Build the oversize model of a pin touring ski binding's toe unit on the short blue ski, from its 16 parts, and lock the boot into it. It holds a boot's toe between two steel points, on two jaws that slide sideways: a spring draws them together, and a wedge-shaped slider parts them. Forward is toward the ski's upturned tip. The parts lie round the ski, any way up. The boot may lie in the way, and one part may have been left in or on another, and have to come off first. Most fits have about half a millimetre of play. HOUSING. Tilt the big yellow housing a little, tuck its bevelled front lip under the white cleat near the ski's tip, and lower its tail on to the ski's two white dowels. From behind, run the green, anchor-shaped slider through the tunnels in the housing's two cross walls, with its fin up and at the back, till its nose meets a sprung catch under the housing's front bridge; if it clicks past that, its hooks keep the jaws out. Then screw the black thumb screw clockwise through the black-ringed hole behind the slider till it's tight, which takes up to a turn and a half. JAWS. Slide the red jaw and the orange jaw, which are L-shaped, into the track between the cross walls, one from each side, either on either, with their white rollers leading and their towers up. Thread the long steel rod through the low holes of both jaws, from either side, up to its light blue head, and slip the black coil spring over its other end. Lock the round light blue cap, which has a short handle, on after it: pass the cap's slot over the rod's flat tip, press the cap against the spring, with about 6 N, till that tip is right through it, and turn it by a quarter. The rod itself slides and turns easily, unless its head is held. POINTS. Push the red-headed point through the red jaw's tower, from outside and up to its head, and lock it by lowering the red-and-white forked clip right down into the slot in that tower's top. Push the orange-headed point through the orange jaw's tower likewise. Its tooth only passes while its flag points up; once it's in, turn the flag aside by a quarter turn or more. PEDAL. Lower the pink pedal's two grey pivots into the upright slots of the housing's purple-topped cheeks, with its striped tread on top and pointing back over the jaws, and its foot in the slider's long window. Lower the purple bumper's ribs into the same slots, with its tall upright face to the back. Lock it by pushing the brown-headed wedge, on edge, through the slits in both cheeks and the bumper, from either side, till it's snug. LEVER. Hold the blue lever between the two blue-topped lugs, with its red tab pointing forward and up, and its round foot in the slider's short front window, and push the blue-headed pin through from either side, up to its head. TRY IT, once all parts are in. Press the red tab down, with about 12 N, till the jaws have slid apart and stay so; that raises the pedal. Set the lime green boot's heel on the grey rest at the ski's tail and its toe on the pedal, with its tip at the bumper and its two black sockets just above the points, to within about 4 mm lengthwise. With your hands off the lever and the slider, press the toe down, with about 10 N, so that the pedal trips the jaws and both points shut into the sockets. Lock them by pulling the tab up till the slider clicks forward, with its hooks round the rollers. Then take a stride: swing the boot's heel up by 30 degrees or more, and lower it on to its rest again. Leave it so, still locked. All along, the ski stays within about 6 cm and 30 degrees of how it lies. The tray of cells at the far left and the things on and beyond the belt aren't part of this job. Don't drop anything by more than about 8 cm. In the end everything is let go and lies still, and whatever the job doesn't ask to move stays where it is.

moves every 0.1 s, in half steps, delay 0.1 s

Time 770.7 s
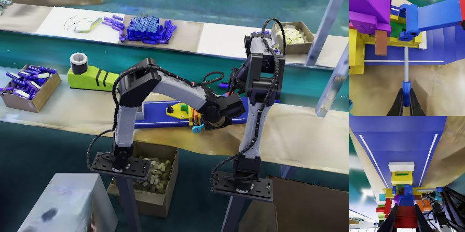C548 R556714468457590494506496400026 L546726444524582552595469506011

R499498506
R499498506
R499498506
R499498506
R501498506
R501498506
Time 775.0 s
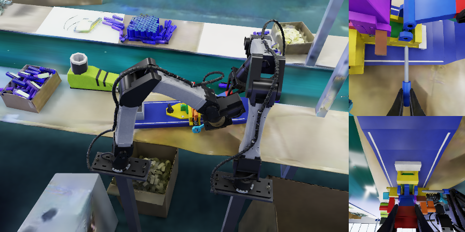C548 R555715470456590499506502400026 L546726444524582552595469506011

R502520500
R502520500
R502522500
R502522502
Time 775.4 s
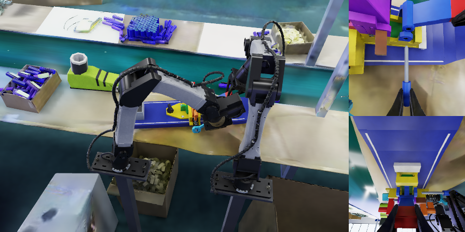C548 R555717470455590499506502400026 L546726444524582552595469506011

R502522502
R502522502
R502518502
R502518502
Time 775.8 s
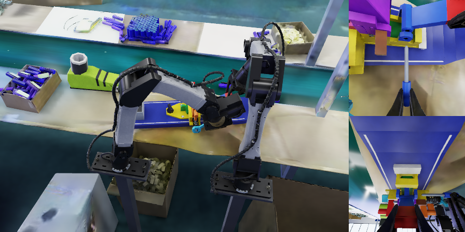C548 R555718470456590499506502400026 L546726444524582552595469506011

R502516502
R502516502
R502516502
R500514502
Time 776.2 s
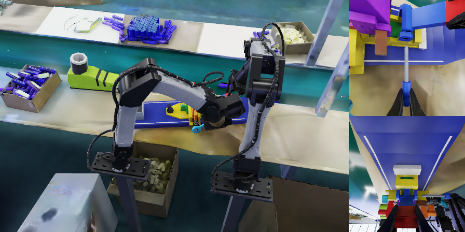C548 R556718470456590499506502400026 L546726444524582552595469506011

R500510502
R500510502
R500508502
R500506502
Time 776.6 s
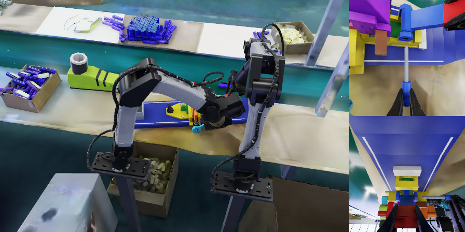C548 R556719470456590499506502400026 L546726444524582552595469506011

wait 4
L499500506
L496502513
L496502513498500500490
L498502510
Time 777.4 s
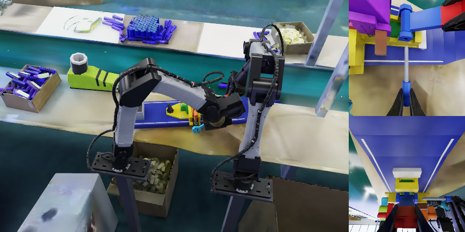C548 R556720470456590498506501400026 L547726444524582552595468506011

L498502510
L499502508
L501502506
L501502504
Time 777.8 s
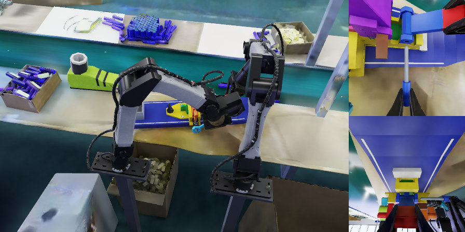C548 R556720470456590498506501400026 L546727445524582552595469506011

L501502504
L501500504
L501500504
L501500504
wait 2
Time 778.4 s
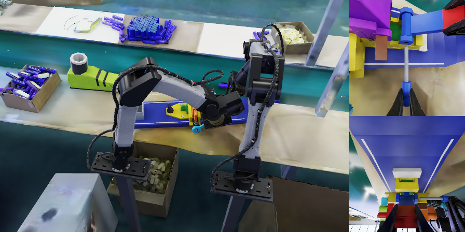C548 R556720470456590498506501400026 L546727445524582552595469506011

hold
hold
L499500504
L495500509
L497500509
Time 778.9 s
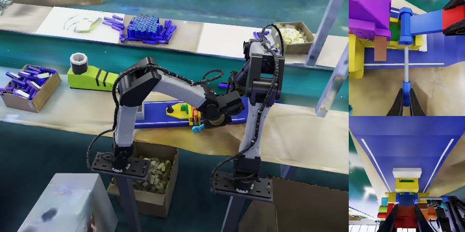C548 R556720470456590498506501400026 L546727446524582551595469505011

L497500505
L498500502
L498500502
L497500505
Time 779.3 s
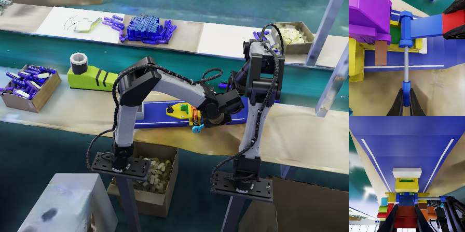C548 R556720470456590498506501400026 L546727447524582552595469505011

L497500505
L497500507
L497500509
L498498512
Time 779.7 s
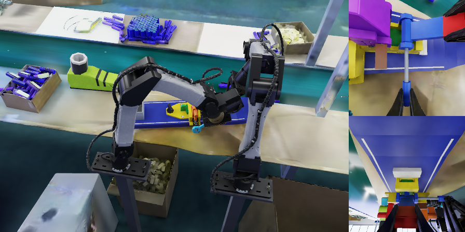C548 R556720470456590498506501400026 L546727448524582552595469505011

L497498519502498500490
L497498519
L497498519
L497498519
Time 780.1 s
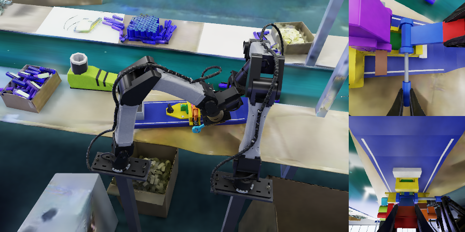C548 R556720470456590498506501400026 L546726449524582551595469505011

L497498519
L495498523
L496498525
L496498525
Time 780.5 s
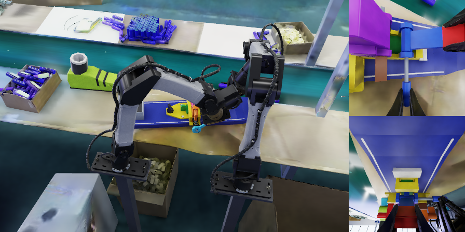C548 R556720470456590498506501400026 L546726452525582551595468505011

L496498527
L496498529504496501490
L497498531504496501490
L497498533506494501490
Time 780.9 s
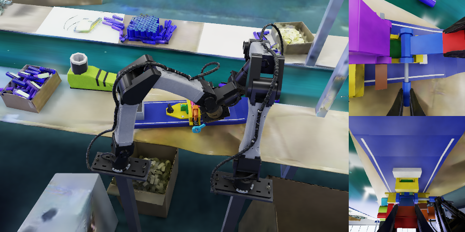C548 R556720470456590498506501400026 L545726454525583550595469505011

L497498533506494501490
L497498535506494499490
L496498537506496499490
L496496537504496499490
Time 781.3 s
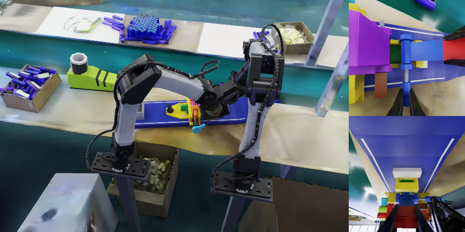C548 R556720470456590498506501400026 L545726456525583550595469504011

L496496539506494499490
L496494541508492499490
L495492545510490498490
L500500500500500500490
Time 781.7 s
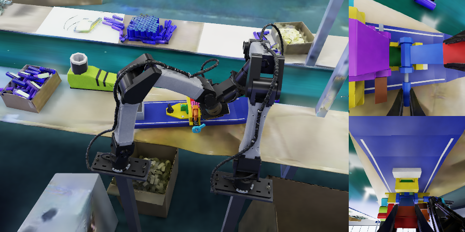C548 R556720470456590498505500400026 L545726456525583550595469504011

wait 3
R500500500500500500514
R500500502500500500514
R500500500500500500512
hold
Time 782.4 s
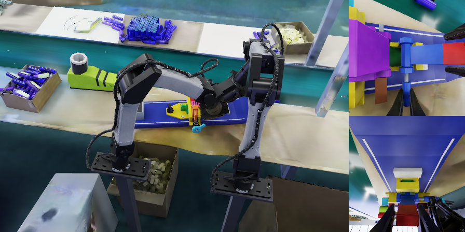C548 R556719471456590499506502400038 L545726456525583550595469504011

R499504496
R501504496
R501504496
R499504496
R499504496
R499504496
R499504496
R499504496
R499504496
R501504496
R499504496
R499504496
R499502496
hold
L499500504502498500490
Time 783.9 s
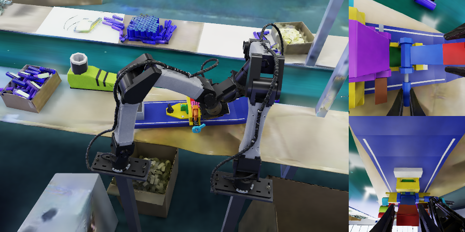C548 R556720471456590499505501400038 L545726457525583550595469504011

L499498508504494499490
L500496510506492499490
L498496512506490499490
L498496516504492499490
L497494519504494499490
L497494519
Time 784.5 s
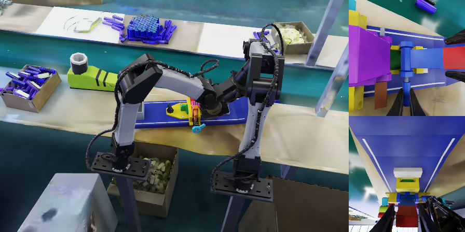C548 R556720470456590499505501400038 L545726459524582552595468506011

L497494519
L495494521
L495494521
L496492525504496501490
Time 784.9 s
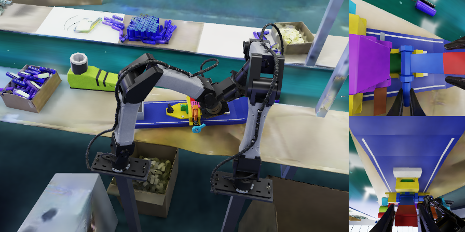C548 R556720470456590498505501400038 L545726460524582552595468506011

L494488525506494501490
L494488525506494501490
L494488525506494501490
L494488525506494501490
L494488525506494501490
L495488523506494501490
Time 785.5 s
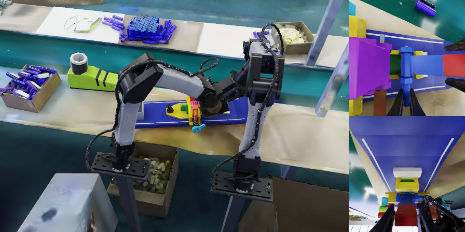C548 R556720470456590498505501400038 L545726460524582552595469506011

L495488523506494499490
L495488523506494499490
L495490523508494499490
L495490523508494499490
L496494513504496499490
L498500502500500500490
hold
L499500504
L499500504
L499500504
L499500504
L499500504
L499500504
L499500504
L499500504500498500515
L499500504500498500515
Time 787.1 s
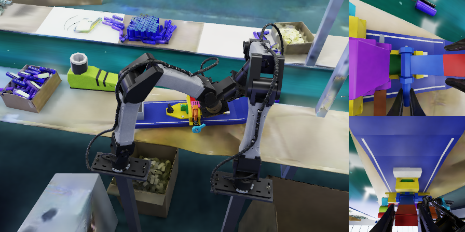C548 R556720470456590498505501400038 L545726460524582552595469506013

L498500502500498500512
L498504490
L500506484
L500506484
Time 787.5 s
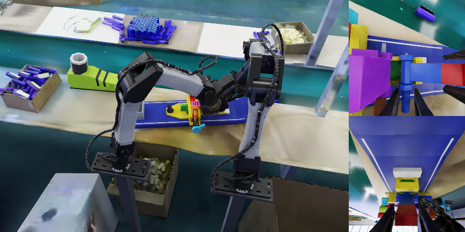C548 R556720470456590498505501400038 L545726462524581553594467507025

L498506486
L497506490
L497506490
L497504494
L497504494
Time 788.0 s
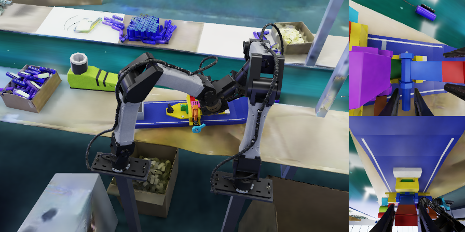C548 R556720470456590498505501400038 L545726462524582553595468507025

L497504496
hold
L497490492
L494478485
L491464479
L488450477
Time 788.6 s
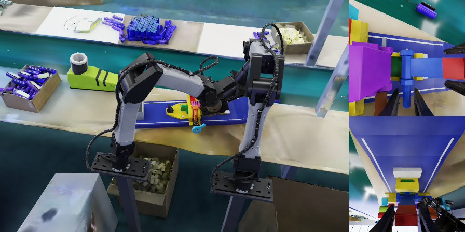C548 R556720470456590498505501400038 L545726459522583552595470506025

L487438478
L485430480503498493500
L490442489505498493500
L498454498505498491500
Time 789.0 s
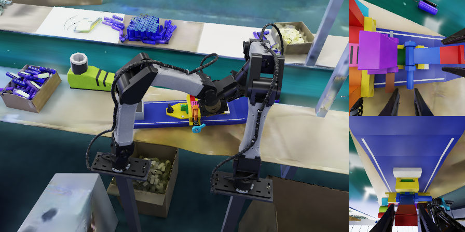C548 R556720470456590498505501400038 L542721455520584550596473506025

L503464504505498491500
L505468505504498489500
L509466507504498489500
L511466506506498487500
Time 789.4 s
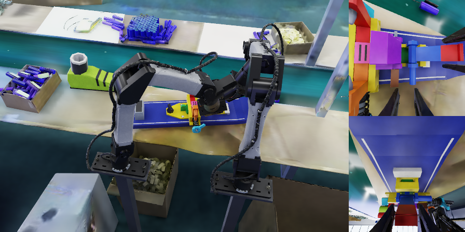C548 R556720470456590498505501400038 L541720455519584550596474507025

L509468507506498489500
L507476505505498491500
L509488503503500493500
L509498503
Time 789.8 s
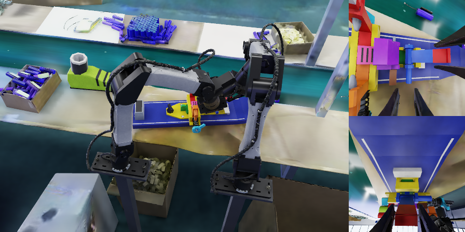C548 R556720470456590498505501400038 L542716456522582553595470507025

L506500501
hold
hold
hold
